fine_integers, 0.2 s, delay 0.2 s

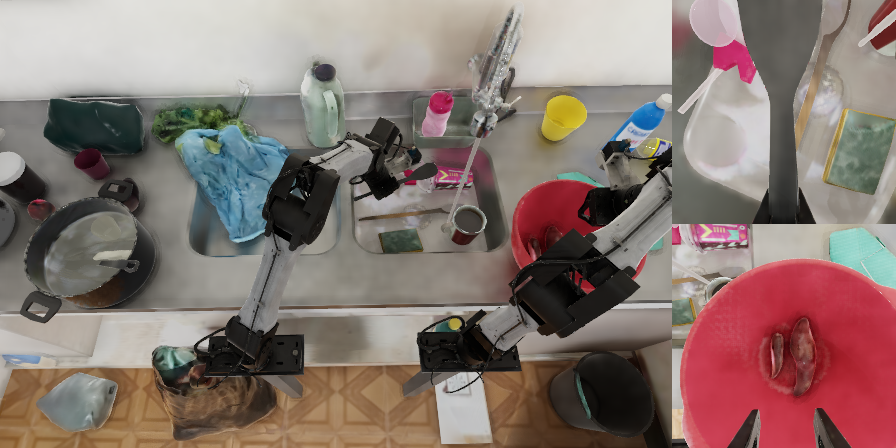R 215 -445 363, 36 0 -93, -2 -100 -1, 37. L 421 -88 141, 17 -37 -92, -92 -40 -1, 13. Camera -152 44 1037, 47 1 -89, -2 -100 -2
21502,-44508,36291,-30824,406,-5719,3678,42074,-8803,14146,24031,-15825,5122,1285

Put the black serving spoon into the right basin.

21511,-44500,36270,-30834,375,-5728,3654,43061,-13462,9706,20415,-18261,5218,0
